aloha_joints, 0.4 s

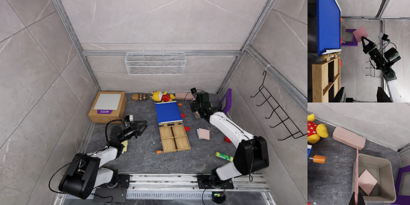R joints 16 88 68 -17 19 -13, 446 -231 225, 81 -9 -58, 15 -92 35, 2. L joints -14 72 13 58 44 -90, 278 114 206, 53 -85 0, 0 0 100, 40. Camera -122 54 892, 65 1 -76, 1 -100 0
[-0.247, 1.251, 0.234, 1.010, 0.764, -1.567, 0.43, 0.278, 1.539, 1.189, -0.295, 0.323, -0.228, 0.02]

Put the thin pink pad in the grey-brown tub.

[-0.247, 1.251, 0.234, 1.010, 0.764, -1.568, 0.43, 0.089, 1.901, 1.608, -0.661, 0.315, -0.961, 0.00]
